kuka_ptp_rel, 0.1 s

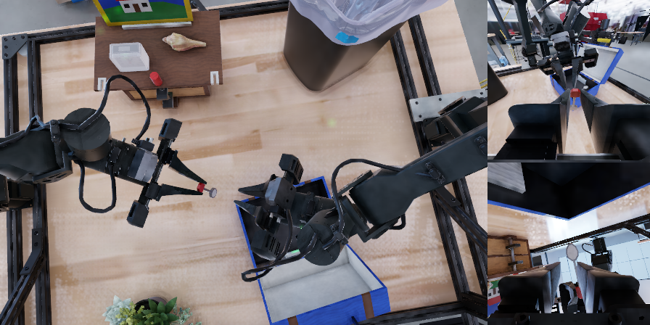R joints 25 105 54 14 41 40, -83 -8 121, 35 82 -46, -86 48 20, 20. L joints 4 84 30 34 30 11, -55 66 164, -43 -85 -30, -89 45 -2, 15. Camera -121 -3 697, 17 -3 -98, -15 -99 0

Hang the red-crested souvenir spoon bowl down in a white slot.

R: PTP_REL {A1 -1.68, A2 -0.26, A3 3.66, A4 -8.27, A5 -5.20, A6 4.83}
R: GRIP(23.3)
L: PTP_REL {A1 0.70, A2 -3.23, A3 -2.63, A4 -0.78, A5 -3.07, A6 -1.47}
L: GRIP(9.1)
